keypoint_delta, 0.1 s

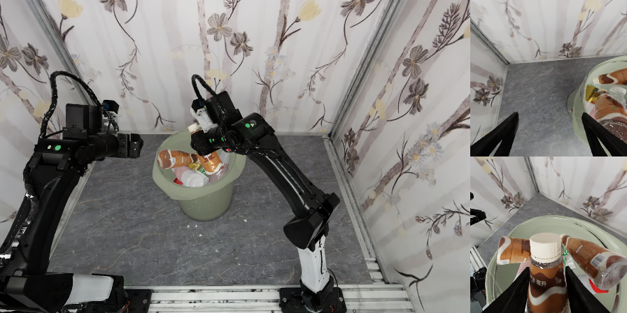R -93 530 501, -55 69 48, 75 15 65, 47. L -320 523 490, 6 66 75, 100 0 -8, 89. Camera 869, 2 77 64, 100 -2 0

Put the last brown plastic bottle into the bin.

R493513505540510533472495474 L500500500504500500496500500
